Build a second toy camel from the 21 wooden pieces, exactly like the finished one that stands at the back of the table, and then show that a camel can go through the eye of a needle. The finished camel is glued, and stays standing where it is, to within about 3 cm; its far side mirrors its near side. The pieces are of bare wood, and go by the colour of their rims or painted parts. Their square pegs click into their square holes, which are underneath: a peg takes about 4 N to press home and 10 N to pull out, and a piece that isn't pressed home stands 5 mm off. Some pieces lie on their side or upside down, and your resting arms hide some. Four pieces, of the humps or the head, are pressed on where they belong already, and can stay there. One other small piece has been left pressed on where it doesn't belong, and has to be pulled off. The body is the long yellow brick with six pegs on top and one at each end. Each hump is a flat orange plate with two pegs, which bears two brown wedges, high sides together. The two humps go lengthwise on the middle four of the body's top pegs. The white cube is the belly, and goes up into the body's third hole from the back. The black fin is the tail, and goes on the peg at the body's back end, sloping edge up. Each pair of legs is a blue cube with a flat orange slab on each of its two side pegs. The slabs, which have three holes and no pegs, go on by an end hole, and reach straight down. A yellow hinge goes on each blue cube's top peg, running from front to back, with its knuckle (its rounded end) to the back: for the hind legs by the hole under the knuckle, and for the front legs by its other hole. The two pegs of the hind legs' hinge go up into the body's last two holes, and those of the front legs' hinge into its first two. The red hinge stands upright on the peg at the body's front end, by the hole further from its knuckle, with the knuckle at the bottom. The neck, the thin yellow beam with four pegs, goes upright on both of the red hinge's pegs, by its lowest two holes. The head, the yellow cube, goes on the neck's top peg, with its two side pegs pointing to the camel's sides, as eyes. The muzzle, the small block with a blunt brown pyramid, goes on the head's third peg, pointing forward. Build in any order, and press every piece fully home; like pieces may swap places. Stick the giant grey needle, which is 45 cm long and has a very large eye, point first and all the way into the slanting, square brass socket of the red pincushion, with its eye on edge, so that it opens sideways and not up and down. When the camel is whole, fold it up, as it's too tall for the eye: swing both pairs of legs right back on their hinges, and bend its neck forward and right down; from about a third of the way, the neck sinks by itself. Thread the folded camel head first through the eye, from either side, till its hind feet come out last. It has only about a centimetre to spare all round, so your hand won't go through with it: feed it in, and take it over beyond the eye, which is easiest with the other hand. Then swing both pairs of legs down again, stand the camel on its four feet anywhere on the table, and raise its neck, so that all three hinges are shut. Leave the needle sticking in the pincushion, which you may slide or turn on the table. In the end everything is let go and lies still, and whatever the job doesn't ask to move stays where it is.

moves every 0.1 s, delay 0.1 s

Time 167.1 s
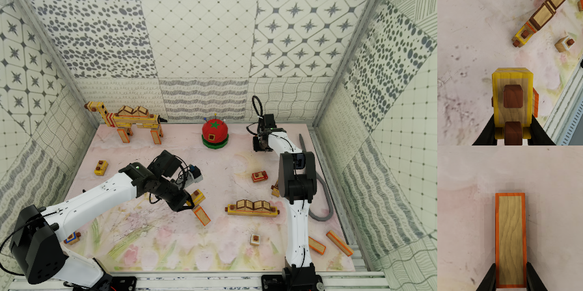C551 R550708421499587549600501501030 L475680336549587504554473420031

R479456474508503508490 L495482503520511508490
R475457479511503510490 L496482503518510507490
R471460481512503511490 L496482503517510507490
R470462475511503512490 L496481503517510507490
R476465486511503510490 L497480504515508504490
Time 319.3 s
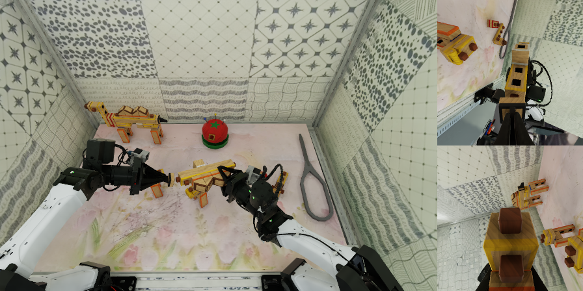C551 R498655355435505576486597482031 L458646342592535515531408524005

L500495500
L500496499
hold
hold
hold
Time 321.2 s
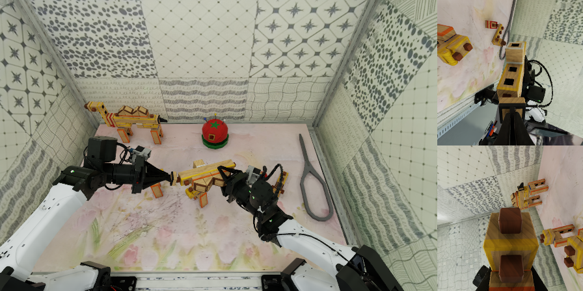C551 R498655355435505575486597481031 L461644342591537516533408522005

R500486500503500504490 L502513498495499500496
R502478502505502507490 L503517493492501500496
R504472504506503509490 L503519491491501500496
R506467505507505511490 L503519489489502500496
R505467505507504511490 L504520488491499498496
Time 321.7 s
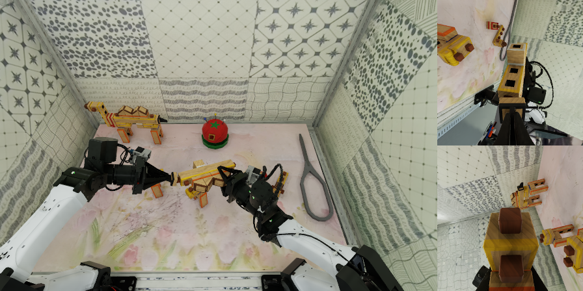C551 R498655355435505575487597482031 L461645342591538517533409524005

R504468504507504510490 L505519487494496495496
R503469503506503510490 L506518486497494493496
R503468503506503511490 L506518488497492492496
R502471503506503510490 L507517492497492492496
R501474502505502509490 L508515495498492492496
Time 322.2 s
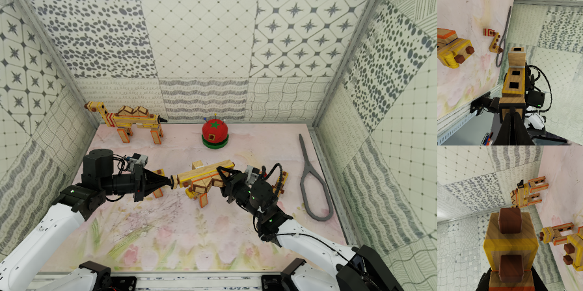C551 R497655354433505574488598482031 L460647340591529530524405521005

R499479500504500508490 L507512499499493493496
R496484497503498506490 L506509501500494493496
R492487493502495505490 L506506504500495495496
R489490491502493504490 L505504506501497496496
R488491490501492504490 L505503507501498498496
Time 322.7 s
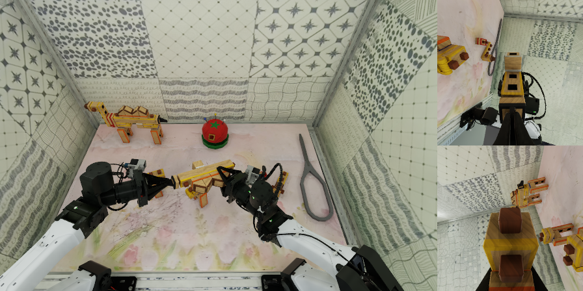C551 R498655354433505574487598482031 L462647340589522539516403519005

R486489487502491504490 L505504506
R484488485502489504490 L505505506
R483487483503488504490 L504506506
R481486481503487504490 L504506506
R479485479504485504490 L504508505499499499496
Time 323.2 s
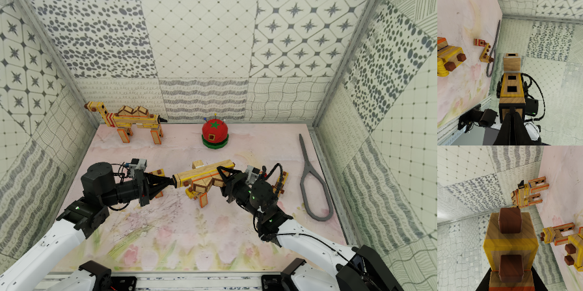C551 R498655354433504575486597482031 L462647341589521540515403518005

R477484477504484504490 L505509505
R477483477505483504490 L504509505
R477484477505483504490 L504510505
R477484477505483504490 L504510504
R477484477505483504490 L504510504
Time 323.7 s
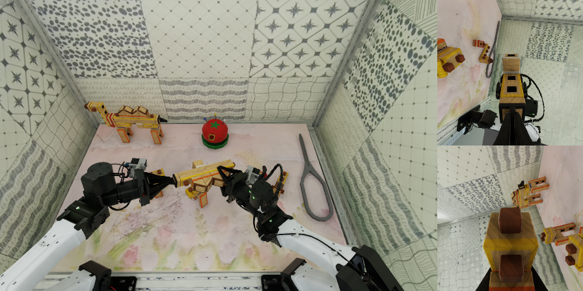C551 R498655354434505575485597481031 L463647341589521541515403518005

R477484477505483504490 L504509504
R477484477505483504490 L504510504
R477484477505483504490 L504510504
R476484477505483504490 L504510504
R476484477505483504490 L504510504
R484486483504488503490 L503509504
R491488488503493503490 L502508504
R495490491503495502490 L502508504
R498493494502498502490 L502508503
R498493494502497502490 L502508503499500499520
R497493494502497502490 L502509503498500500520
R497493494502497502490 L495507500498500500515
R499494495 L488505497
R499494496 L478501490499500501500
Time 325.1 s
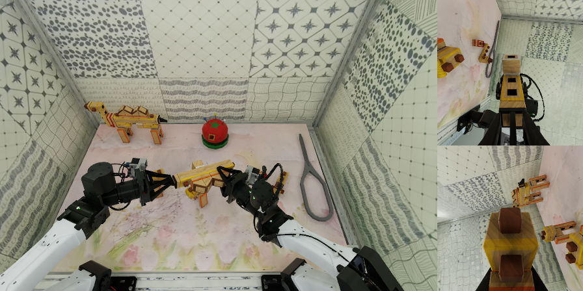C551 R497654354433504574486597481031 L462647340589521540515403518024

R499494496 L470498485
R500493497500500499490 L476496482501501507500
R500491497499500497490 L485496480501501512500
R500487496498501495490 L498495482502502518506
R500482496498501493490 L503499485504501522506
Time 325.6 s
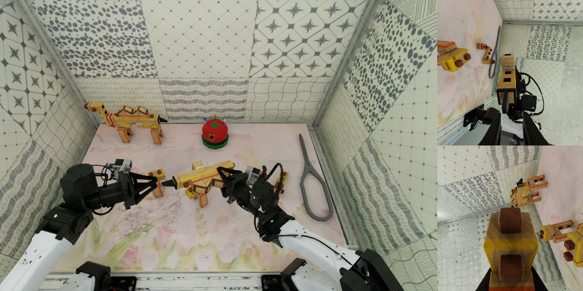C551 R498653353432507573488597480031 L454640335586525543522403513026

R501486495496501489490 L506506489504500525507
R503492496493502485490 L505512495504497527500
R504499495490502481490 L503515499505496528505
R504504493488502478490 L502517502505496529500
R505507491487501475490 L501517504507496528500
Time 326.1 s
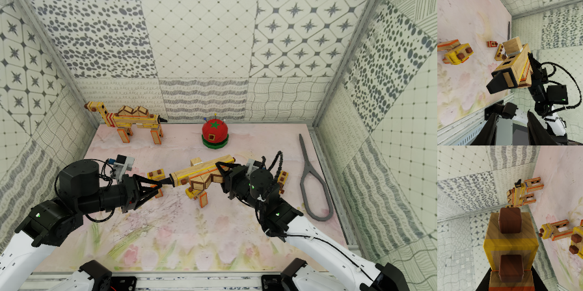C551 R497645352434521573503597475031 L459636328579544542548412501035

R506510490487501474490 L500515504508497528500
R507513490486500472490 L500515504509498528506
R508517490486499471490 L499513504510499527506
R509517489486499471490 L499513504511499527506
R510515488488498472490 L499514504512500527500
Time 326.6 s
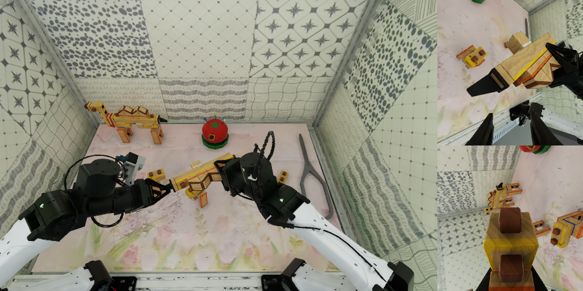C551 R497642350443547567530588464031 L463638325566561544572432488042

R510513488489498474490 L499513504513500526500
R511512488490498476490 L498511505514500526500
R511511489491498478490 L499511505514501525505
R511510489492498480490 L499511505515501525505
R511509490493498483490 L499511505516502524505
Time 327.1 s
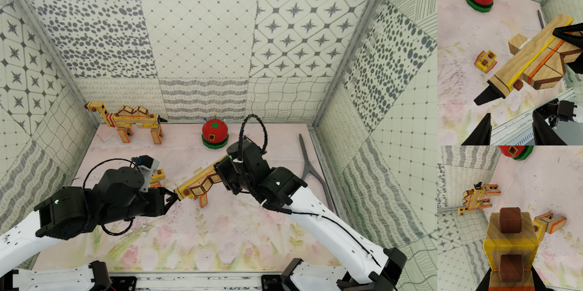C551 R498642347453565559551575458031 L466640323551570550586457472047

R510509491494499485490 L499510505517503524500
R509510493496500489490 L499509506517503523500
R507510495497500492490 L500508506518503523500
R506509497498501494490 L501508505519503522500
R504508498499501495490 L501508505519504522500
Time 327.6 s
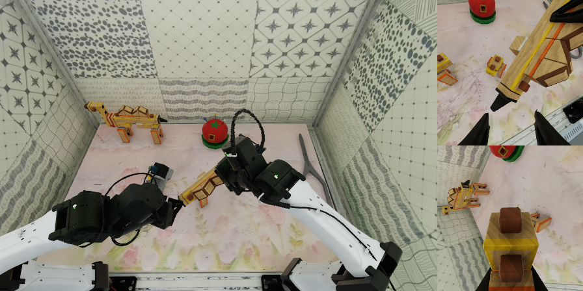C551 R500643345458572556558568456031 L468642321540570559589486457049

R504507499499501496490 L501508505520504522500
R503507499499501496490 L500510506520503522500
R503508499499501496490 L501512505521504522500
R503508499499501496490 L500515505521504523500
R503508499499501496490 L502515505521504522500
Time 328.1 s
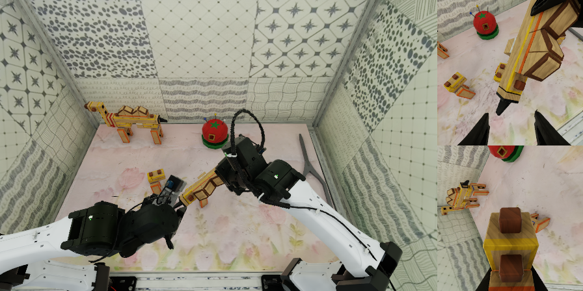C551 R500643345459572556559568456031 L470644319532564570583516447049

R502509499499501496490 L505513505522504521500
R502509499498501496490 L506512505522504520500
R502509499498501497490 L506512505522504520500
R502509499498501497490 L506511506521503518500
R502507499499501497490 L506511507521503517500
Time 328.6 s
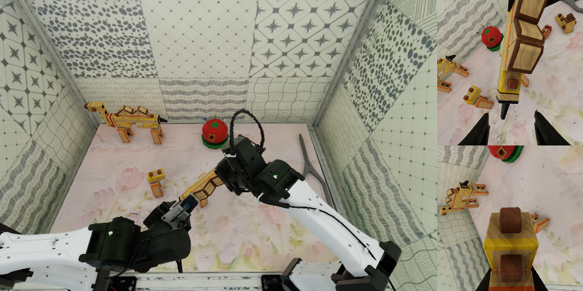C551 R500643345459572556559568456031 L473647318527553580570546446049

R502507499 L506511510519502515500
R502507500 L507511511517501514500
R502507500 L506508510513500510500
R501507500 L505507511509499506500
R501507500 L502507512506498503500
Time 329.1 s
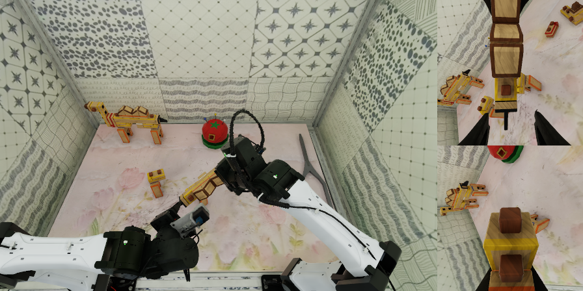C551 R500643346460572557559568456031 L475650320526544586559563450049

R501507500 L501508513505497502500
R501506500 L500508513504497502500
R501505500499501498490 L500508513503497502500
R501505499 L500508513503497501500
R501504499 L499509511502497501500
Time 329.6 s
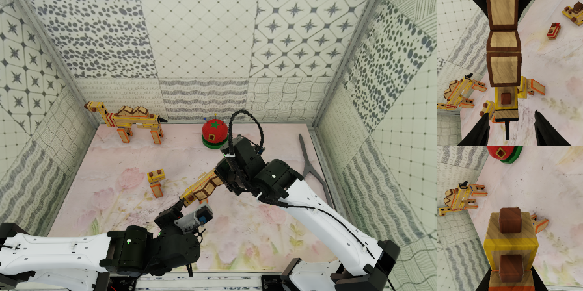C551 R500643346460572556560567456031 L477650323525541587558566452049

R501504499 L499509507502497501500
R501504499 L499508505
R501504499 L498508504
R501504499 L498509504
R501504499 L498509504
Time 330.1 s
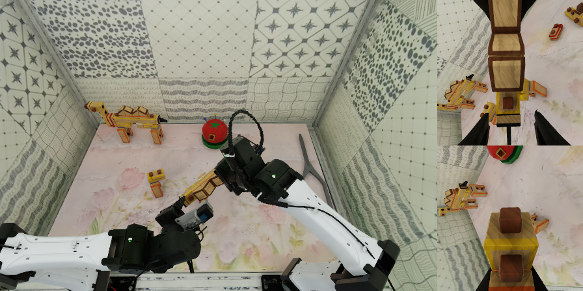C551 R500643346460572557560567456031 L477650323525541588559566453049

R501504499 L498509504
R501503499 L497509504
R501503499 L497509504
R501502500 L497509504
L497509504
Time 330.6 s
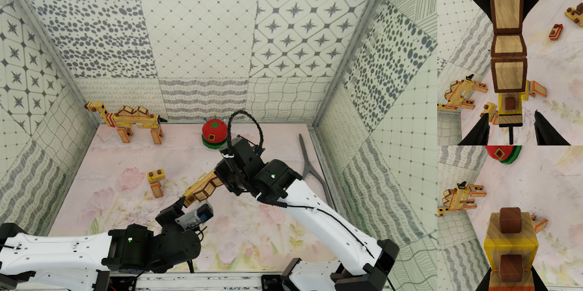C551 R500644346461573556560566456031 L477650323525541588559566453049

L498509504
L498508504
L498504504
L499503504
L498503504
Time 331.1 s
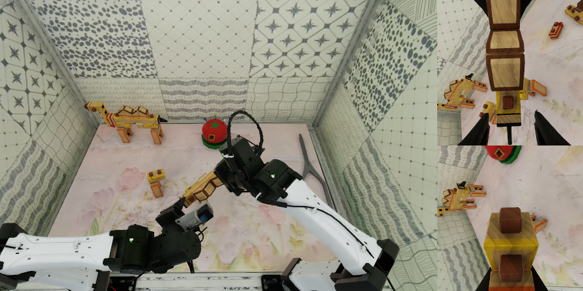C551 R500644346461573556560566456031 L477652324525541588558566453049

L499504503
L499504503
L498504503
L498504503
L498504503
L499503503
L499503503
L499503503
L499502502
L499502502
L500505510
L501507515
L502508516
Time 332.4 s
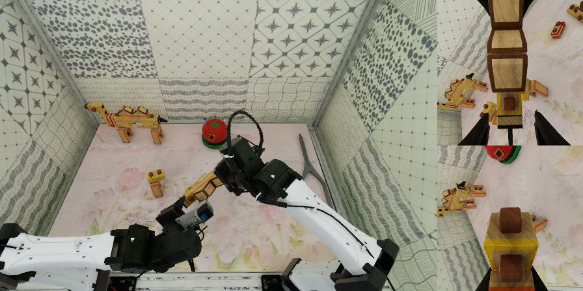C551 R500644346461573556560566455031 L476653326522540589559567455049

L505507513
L507506510
L506507509499501499500
L506507508
L506507508
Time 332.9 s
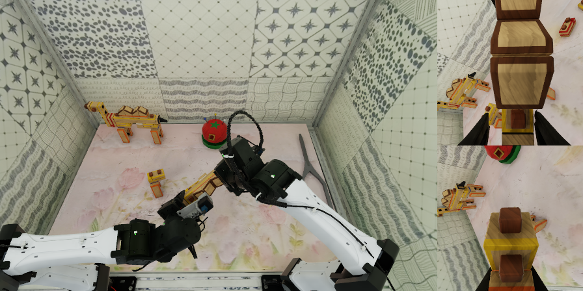C551 R500644346461573556560566455031 L476654331521539590560567457049

L506507508
L506507508
L506506505
L505506502
L505505500
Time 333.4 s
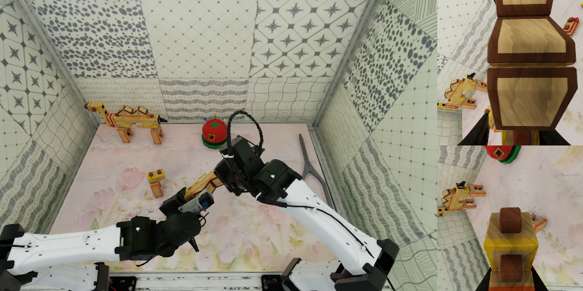C551 R500644346461573556560566455031 L476655334521539590560567457049

L504505500
L504504500
L503505500
L503505500
L503505500
L503504500
L503504500
L503504500
L502504500
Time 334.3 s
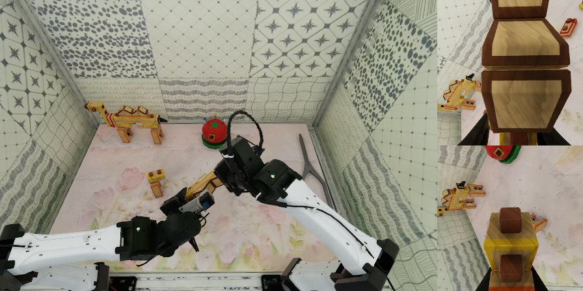C551 R500644346461573556560566455031 L477656333522540589560567456049

L502504500
L502503500
L502503500
L502503500
L502503500
L502503500
L502503500
L502503500
L501502500
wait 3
R500500499 L500500500500499500460
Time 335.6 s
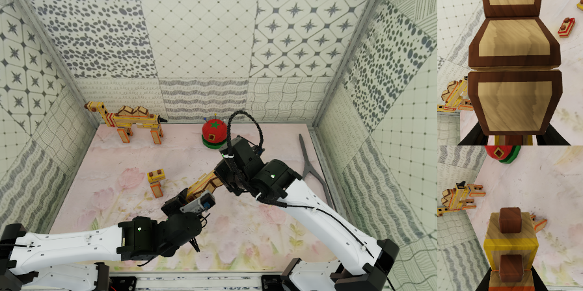C551 R500644346461573556560566455031 L477656333522540589560566455049

R500501499 L500499501500499500460
R503506498499500498519 L501493502502498497470
R505512496497500496519 L501486503503497494470
R505510496497500497518 L501488503503497494470
R504507496498500497500 L501488502502498494490
